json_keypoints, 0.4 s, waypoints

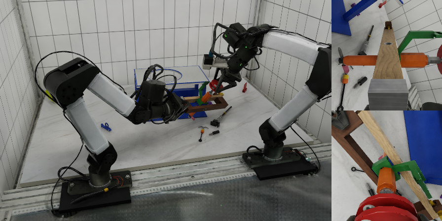R 194 -154 223, 29 45 -84, 95 -20 23, 54. L 175 -25 158, 49 -83 -26, -32 -45 83, 24. Camera -759 259 685, 85 -19 -49, -22 -98 0
{"right": {"points": [158.7, -207.7, 323.9, 158.7, -146.4, 214.3, 229.2, -160.9, 231.1]}, "left": {"points": [116.5, 74.8, 189.4, 167.9, -35.1, 176.1, 181.9, -15.3, 139.5]}}

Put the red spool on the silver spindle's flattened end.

{"right": {"points": [160.6, -206.5, 319.7, 179.8, -149.3, 214.7, 211.3, -155.7, 222.1]}, "left": {"points": [116.6, 74.7, 189.6, 171.8, -29.7, 166.1, 178.1, -20.7, 149.4]}}
